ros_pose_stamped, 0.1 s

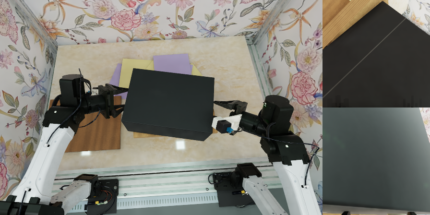R 234 -180 257, 56 71 -42, 71 -14 69, 52. L 306 136 243, 35 -82 -46, 67 -13 73, 59. Camera 18 22 857, 37 -2 -93, -6 -100 0
right_pose: {position: {x: 0.2344, y: -0.1805, z: 0.2569}, orientation: {x: -0.531, y: -0.656, z: -0.536, w: 0.011}}
right_gripper: {position: 0.0515}
left_pose: {position: {x: 0.3064, y: 0.1355, z: 0.2425}, orientation: {x: 0.749, y: 0.412, z: -0.052, w: 0.516}}
left_gripper: {position: 0.0586}

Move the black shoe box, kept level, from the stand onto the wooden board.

right_pose: {position: {x: 0.2270, y: -0.1604, z: 0.2778}, orientation: {x: -0.481, y: -0.666, z: -0.569, w: 0.039}}
right_gripper: {position: 0.0503}
left_pose: {position: {x: 0.2887, y: 0.1180, z: 0.2593}, orientation: {x: 0.752, y: 0.378, z: -0.074, w: 0.535}}
left_gripper: {position: 0.0582}
